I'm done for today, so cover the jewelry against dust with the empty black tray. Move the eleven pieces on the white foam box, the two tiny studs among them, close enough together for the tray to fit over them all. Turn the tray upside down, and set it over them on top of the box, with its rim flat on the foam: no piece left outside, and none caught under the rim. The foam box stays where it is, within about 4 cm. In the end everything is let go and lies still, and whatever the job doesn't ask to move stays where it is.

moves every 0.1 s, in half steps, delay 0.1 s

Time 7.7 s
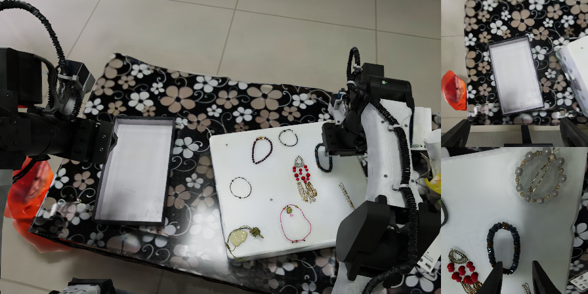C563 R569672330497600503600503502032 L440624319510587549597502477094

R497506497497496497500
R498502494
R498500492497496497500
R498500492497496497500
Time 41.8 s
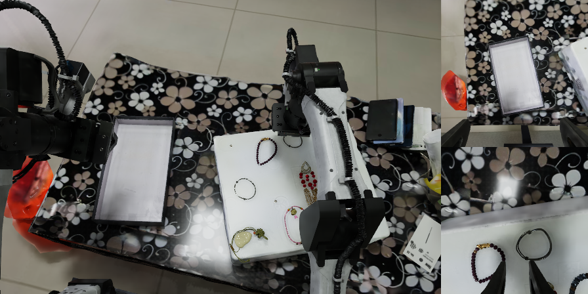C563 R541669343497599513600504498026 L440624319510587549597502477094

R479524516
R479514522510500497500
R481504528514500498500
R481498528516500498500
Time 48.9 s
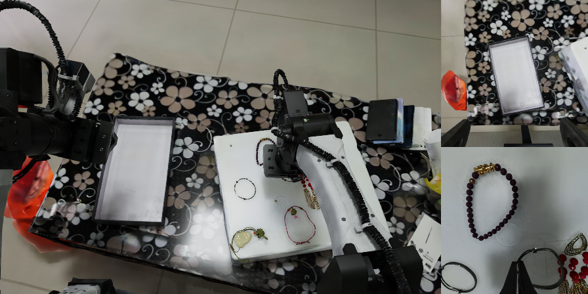C563 R536673320498599514600502499002 L440624319510587549597502477094

R504526491
R504520491
R504514491
R502508493
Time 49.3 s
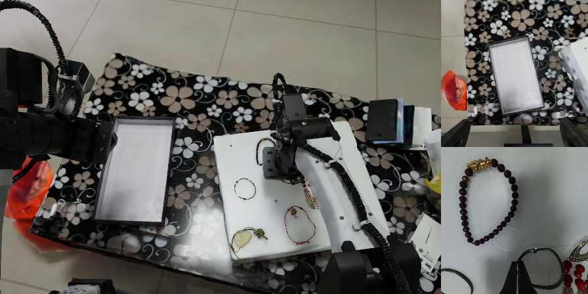C563 R536675320498599514600502499002 L440624319510587549597502477094

R502508491
R503508489
R503508489
R503508489
R503508489
R503508489
R503508489
R503508489
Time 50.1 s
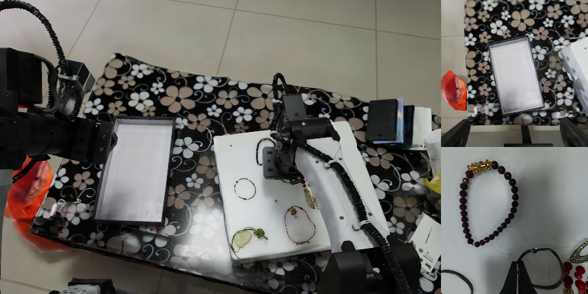C563 R536676320498599514600502499002 L440624319510587549597502477094

R502504493
R503502495
R503502495
R501502496
R501500496
R501500498
R501500498
R501500498
R501500496
R501500498
R501500498
R501500498
R501500498
R501500498
R501500498498502501514
R501500498498502501511
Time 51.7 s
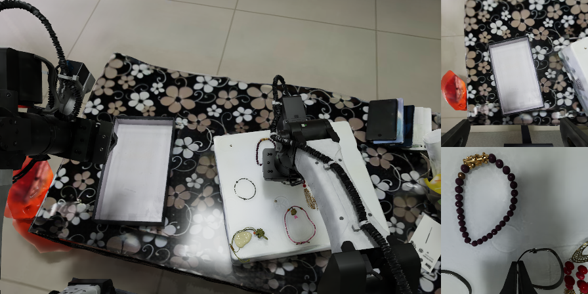C563 R536676319498599514600502499005 L440624319510587549597502477094

R501500498498500501506
hold
hold
hold
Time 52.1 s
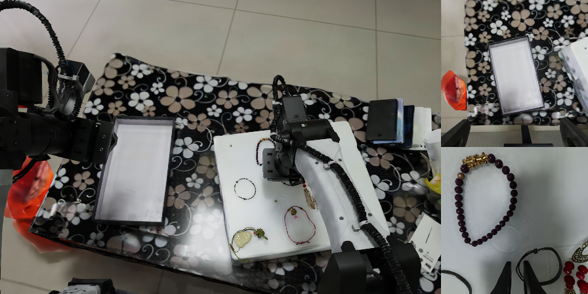C563 R536676319498599514600502499014 L440624319510587549597502477094

R501492498
R502484499
R502462499
R500442500
R500444506496516501518
R498456509492532502518
R497480511486544504510
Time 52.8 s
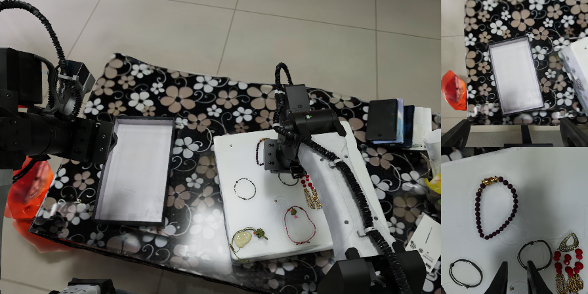C563 R535667322497598518600503496026 L440624319510587549597502477094

R495504514478552504500
R493524514474554505500
R494526516474556505500
R493528514476556504500
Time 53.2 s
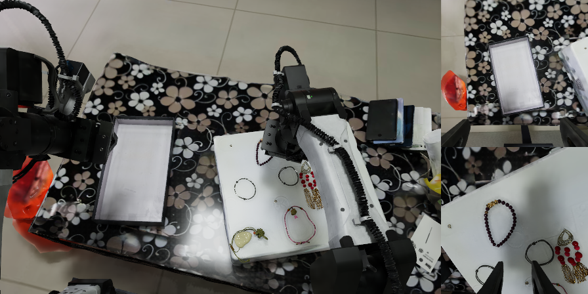C563 R534662327498599517596507472031 L440624319510587549597502477094

R492528517476558504500
R492538510476558504500
R493548504476556504500
R496546493476542504500
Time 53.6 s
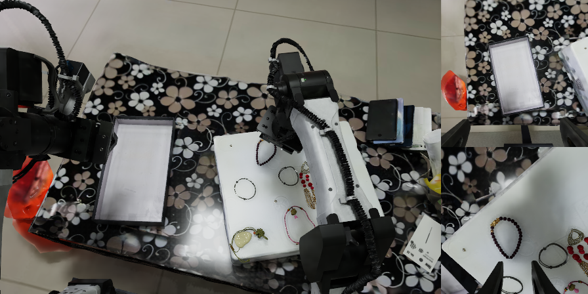C563 R533663333499599513585508447031 L440624319510587549597502477094

R497546490480526503500
R497544488486514502500
R497544488486508502500
R497548490488504501500
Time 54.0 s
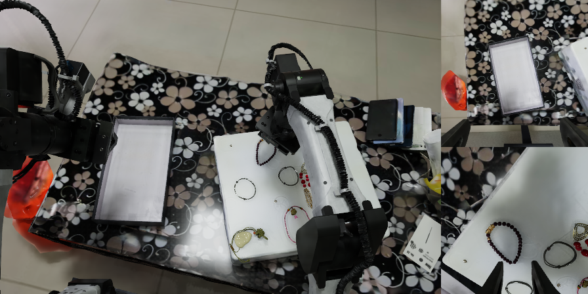C563 R533666333499600508577506436031 L440624319510587549597502477094

R496540499494502502500
R496542499494502502500
R495532503
R495520505
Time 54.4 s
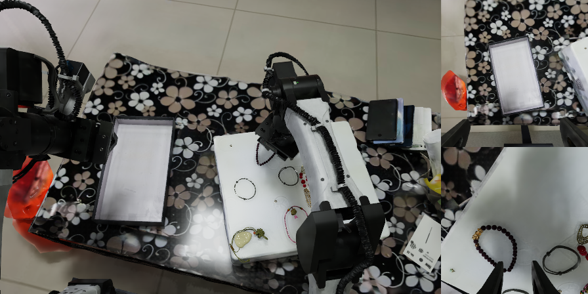C563 R533671331500600504576503435031 L440624319510587549597502477094

R495516503
R496516501
R496516499
R496516499
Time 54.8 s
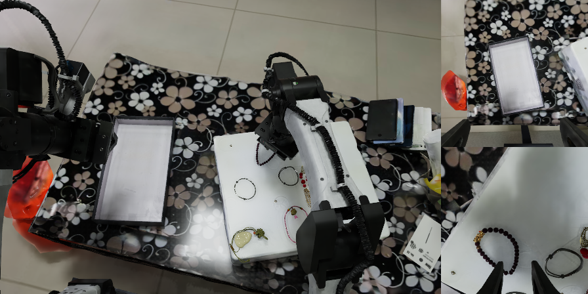C563 R533672332500600505576504435031 L440624319510587549597502477094

R496516499
R496516499
R496516499
R496514499
R496512499
R496510499
R496510499
R496510499
R496510499
R496510499
R496510499
R496510499
R496510499
R498510499
R498510499
R498510499
R498508499
R498508499
R498508499
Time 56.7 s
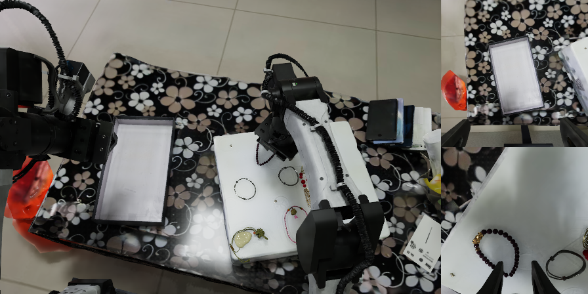C563 R533672332499600505576504435031 L440624319510587549597502477094

R498508499
R498506501
R498506501
R498506501
R499516498498496501500
R499526498498492501500
R499530498498492501500
R499524502502492501500
R498514507504494501500
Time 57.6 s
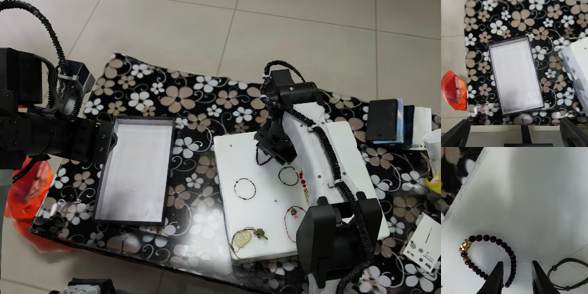C563 R533677331499600502576502435031 L440624319510587549597502477094

R499514504502494501500
R499516502502494499500
R499518502500494500500
R499518502500494500495
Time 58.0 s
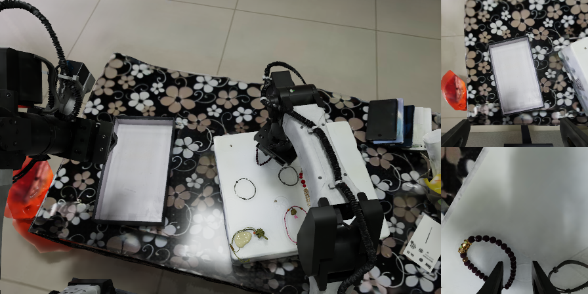C563 R533677331499600504576503435031 L440624319510587549597502477094

R499518502500494500495
R499518502500494500492
R499518504498494501492
R497518505498494501492
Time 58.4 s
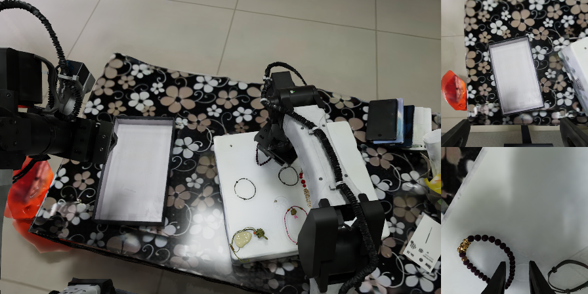C563 R533677330499600504576503435024 L440624319510587549597502477094

R497518505498494501492
R497518505498494501492
R497518505498494501493
R499518504498496501494
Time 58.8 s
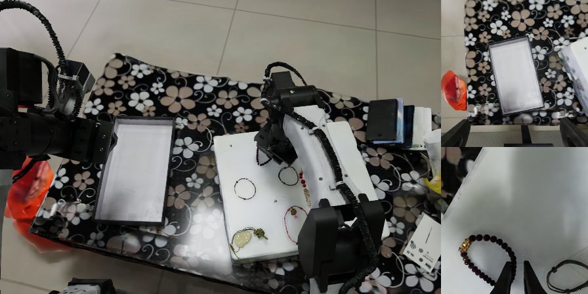C563 R533677330499600504576503435013 L440624319510587549597502477094

R499518504498496501495
R499518504498496501495
R499518504498496501495
R499518504
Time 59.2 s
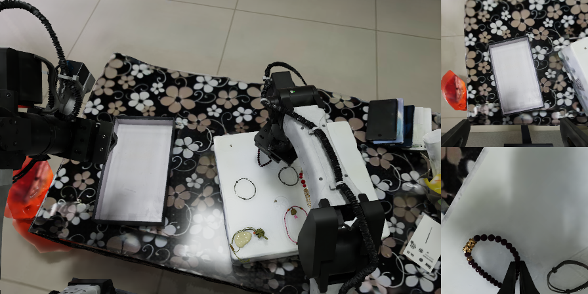C563 R533677330499600504576503435005 L440624319510587549597502477094

R499518504
R499518504
R499486504498496501506
R499456504
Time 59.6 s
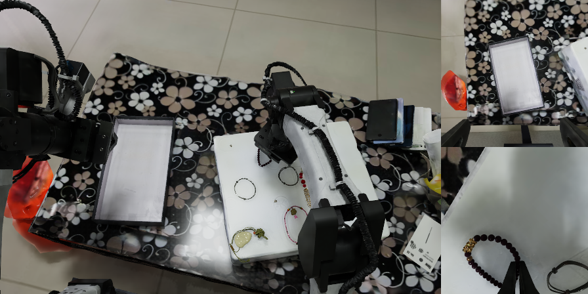C563 R533677330499600504577503436005 L440624319510587549597502477094

R499450473498488501500
R500448438500480500500
R503452404496474499500
R502452402500470500500
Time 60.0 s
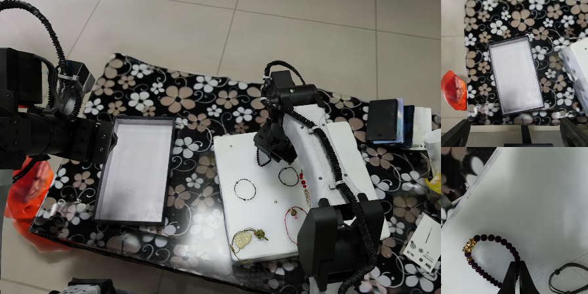C563 R533677328498600503580503440005 L440624319510587549597502477094

R500460423506472500500
R499466444511476501500
R498466463513480503500
R498468471513482501500
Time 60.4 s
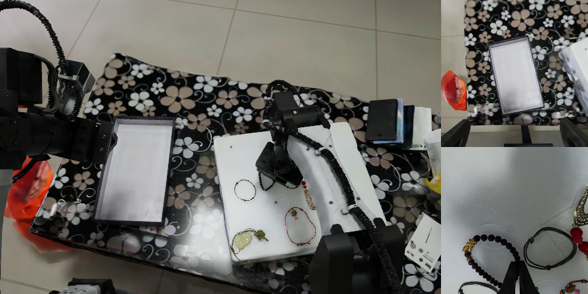C563 R533676315499600499587501451005 L440624319510587549597502477094

R498468476511486501500
R497472482509490502500
R498478486508492500500
R499482490506496500500
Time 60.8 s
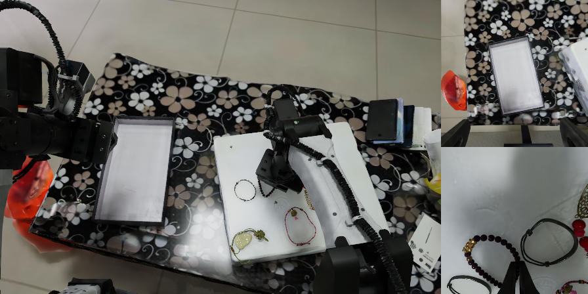C563 R533677312498600501590502456005 L440624319510587549597502477094

R499488490506496500500
R499492490
R499492490
R499492490
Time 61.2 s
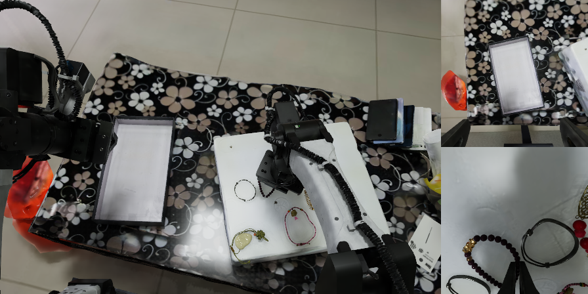C563 R533677312498600504590504457005 L440624319510587549597502477094

R501492489
R501492487
R500492485
R500492485
R500492485
R501492487
R500492485
R499480490
R498468494
R497466488
R497466482
R497470474
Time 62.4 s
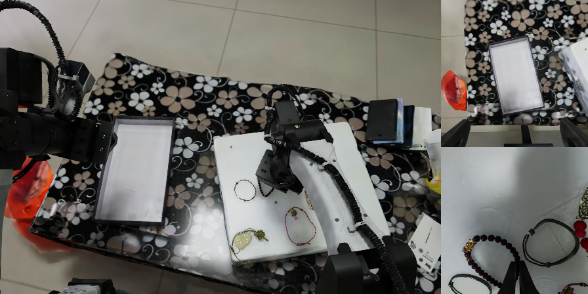C563 R533677313498600505590504458005 L440624319510587549597502477094

R501476475
R501482475
R502486477
R504488476
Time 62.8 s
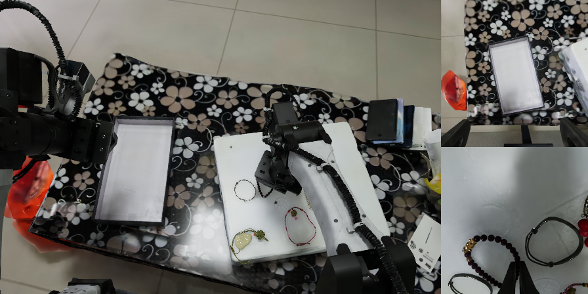C563 R532677312497600505591504458005 L440624319510587549597502477094

R504486476
R504486476
R504486476
R504486476
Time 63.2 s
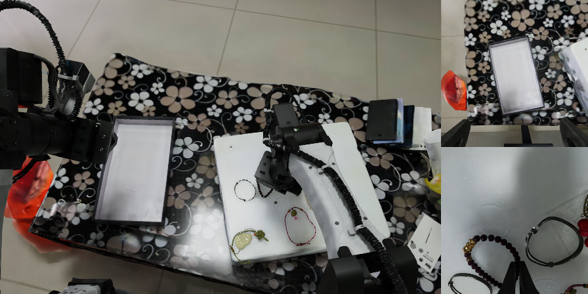C563 R532677312497600506591505458005 L440624319510587549597502477094

R504486476
R502486477
R503488479
R502488483
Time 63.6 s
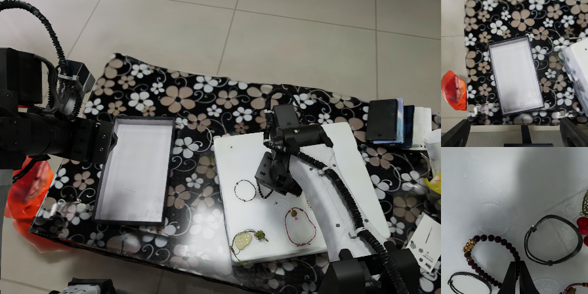C563 R532677312497600506591505458005 L440624319510587549597502477094

R502488483
R502488485
R502488485
R502488485
R503488487
R503488487
R501488487
R501488487
R503488487
R501488487
R503488487
R501488487
R501488487
R501488487
R501488487
R501488487
R501488489
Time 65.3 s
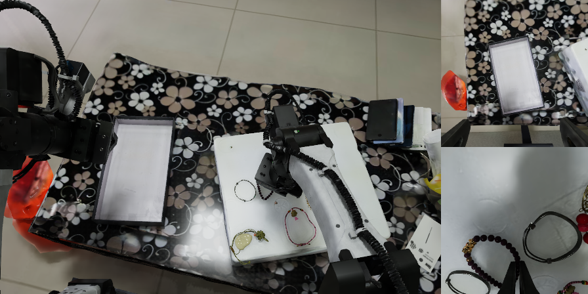C563 R532677311497600505591504458005 L440624319510587549597502477094

R501490496
R502488506
R501488510
R499490513507502502500
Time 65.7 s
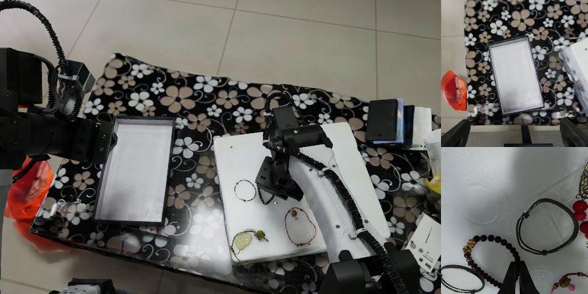C563 R533677308498600501591502458005 L440624319510587549597502477094

R499490513507502502500
R500490515507502502500
R500490515507500502500
R500490515509502502500
R500490516509502502500
R500490516509502502500
R500490516509502502514
R500490516509500502511
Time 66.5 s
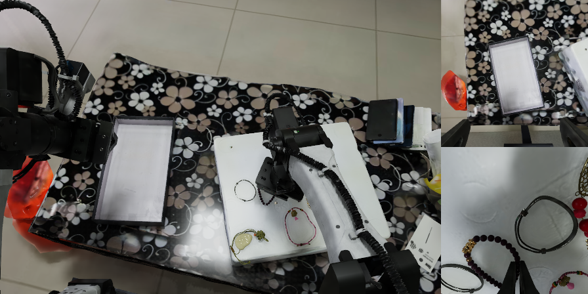C563 R533677308498600500591502458007 L440624319510587549597502477094

R500490516509500502506
R500490516509500502500
R500490516509502502500
R500490516508502500500
R500482515506502500500
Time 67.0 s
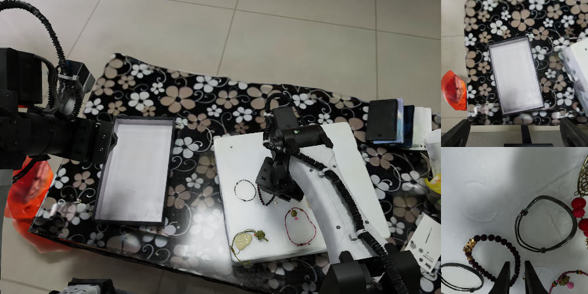C563 R533676308498600501591502458016 L440624319510587549597502477094

R500474515506500500500
R498454515507500502500
R498438517507500502500
R481440536509496502516
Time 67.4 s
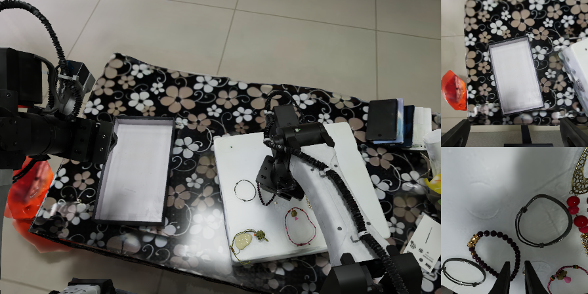C563 R533674308498600501591502458016 L440624319510587549597502477094

R462452552508492500516
R452470559506488500509
R444500563499486498500
R445516565495486497500
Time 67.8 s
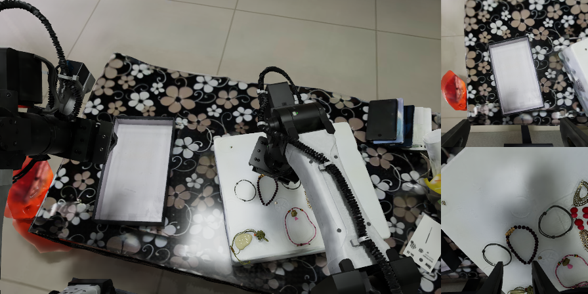C563 R527663316496599509593507463031 L440624319510587549597502477094

R449518565498488499500
R447516566499486498500
R445514567501484498500
R447516566501484498500
